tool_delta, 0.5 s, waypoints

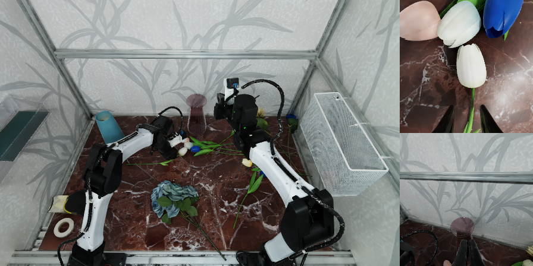R 75 510 598, -33 10 94, 94 8 32, 0. L -131 853 570, 28 94 19, 58 -1 -81, 32. Camera 885, 0 77 64, 100 0 0

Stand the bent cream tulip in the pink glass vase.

R500500500 L500505519500500502501
